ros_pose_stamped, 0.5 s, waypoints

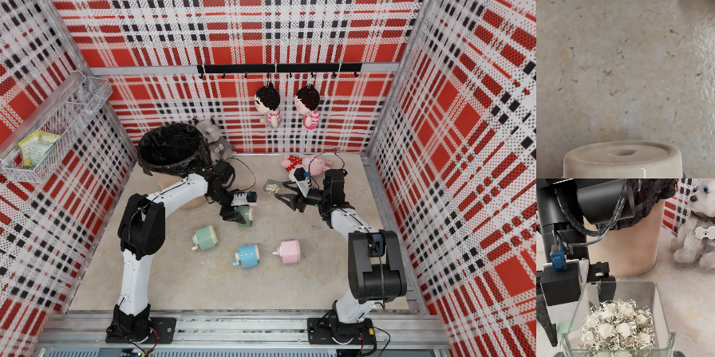R 384 -134 206, 38 91 -17, 92 -38 0, 54. L 376 8 72, -8 -56 -82, -99 14 0, 67. Camera -138 -101 900, 64 2 -77, 1 -100 -2
right_pose: {position: {x: 0.3844, y: -0.1340, z: 0.2058}, orientation: {x: -0.637, y: -0.426, z: -0.534, w: 0.357}}
right_gripper: {position: 0.0535}
left_pose: {position: {x: 0.3762, y: 0.0076, z: 0.0721}, orientation: {x: 0.628, y: -0.719, z: 0.195, w: 0.226}}
left_gripper: {position: 0.0672}

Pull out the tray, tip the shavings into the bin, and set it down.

right_pose: {position: {x: 0.4224, y: -0.0899, z: 0.2543}, orientation: {x: -0.694, y: -0.308, z: -0.592, w: 0.269}}
right_gripper: {position: 0.0434}
left_pose: {position: {x: 0.3702, y: 0.0123, z: 0.0512}, orientation: {x: 0.638, y: -0.719, z: 0.161, w: 0.223}}
left_gripper: {position: 0.0883}
